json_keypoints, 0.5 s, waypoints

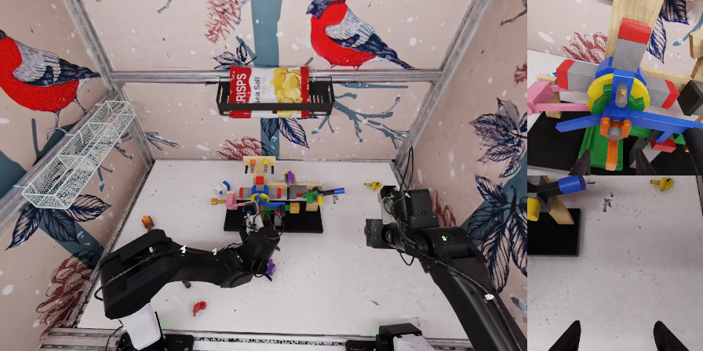R 248 -287 214, 60 0 -80, 0 -100 -1, 58. L 341 34 139, 97 0 -23, 5 -98 21, 35. Camera -120 -6 802, 70 4 -72, 3 -100 -2
{"right": {"points": [175.5, -287.7, 309.3, 248.0, -248.4, 213.8, 247.8, -326.2, 213.4]}, "left": {"points": [224.0, 33.5, 166.4, 342.3, 7.2, 144.6, 339.3, 60.9, 133.0]}}

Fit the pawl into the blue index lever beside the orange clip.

{"right": {"points": [175.4, -287.6, 309.2, 248.0, -248.2, 213.8, 247.8, -326.4, 213.4]}, "left": {"points": [186.5, 36.0, 151.5, 302.1, 7.6, 119.7, 300.1, 62.8, 112.3]}}
